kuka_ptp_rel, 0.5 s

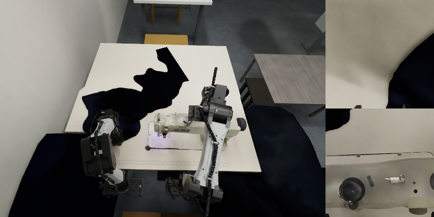R joints -13 78 99 -83 -6 -10, 279 -216 320, 48 -1 -88, -3 -100 -1, 94. L joints 14 94 52 -52 0 -104, 239 225 33, -5 -1 -100, 88 47 -5, 38. Camera -83 -32 953, 52 0 -85, 2 -100 2

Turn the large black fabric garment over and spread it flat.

L: PTP_REL {A1 0.04, A2 1.67, A3 -1.82, A4 3.16, A5 -0.09, A6 -0.17}
L: GRIP(32.5)
